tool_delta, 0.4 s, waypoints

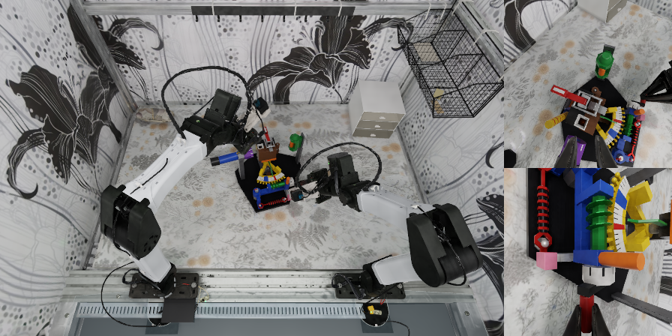R 168 823 432, -55 70 45, -20 -63 75, 11. L 7 653 502, 57 70 42, 59 1 -81, 16. Camera 903, -1 86 52, 100 1 0

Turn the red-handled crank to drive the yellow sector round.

R500490503499501499489 L500500501499500501501
